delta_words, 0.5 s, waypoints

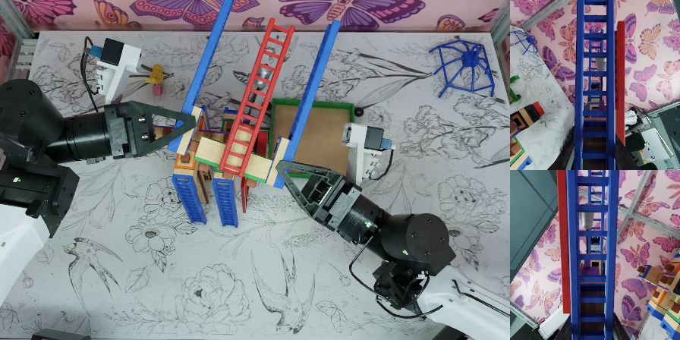R 37 536 238, -82 -35 45, -10 86 50, 31. L -89 500 285, 99 -1 16, 7 -87 -48, 31. Camera 866, 0 92 40, 100 0 0

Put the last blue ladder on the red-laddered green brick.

R up 2 away 1 tipaway 0 close 31 L left 4 up 8 away 3 tipaway 1 ccw 1 close 31
